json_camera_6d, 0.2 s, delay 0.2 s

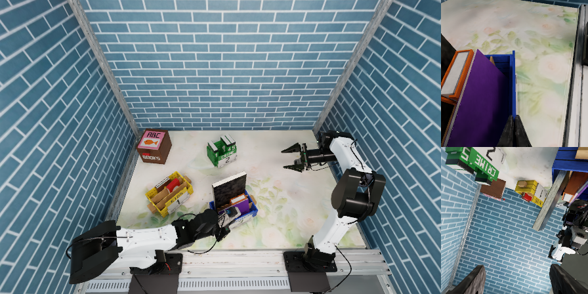R 274 52 797, -93 14 33, 1 94 -35, 64. L 50 307 776, 77 5 64, 43 70 -57, 4. Camera 895, 1 -65 -76
{"right": {"position": [0.274, 0.052, 0.797], "rotation": [0.360, 0.320, 0.876, 0.012, 0.938, -0.348], "gripper": 0.064}, "left": {"position": [0.050, 0.307, 0.776], "rotation": [0.480, -0.709, -0.516, 0.426, 0.703, -0.569], "gripper": 0.004}}

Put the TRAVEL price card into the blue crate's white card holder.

{"right": {"position": [0.274, 0.053, 0.797], "rotation": [0.360, 0.320, 0.876, 0.012, 0.938, -0.348], "gripper": 0.064}, "left": {"position": [0.052, 0.307, 0.779], "rotation": [0.441, -0.725, -0.529, 0.435, 0.688, -0.581], "gripper": 0.016}}
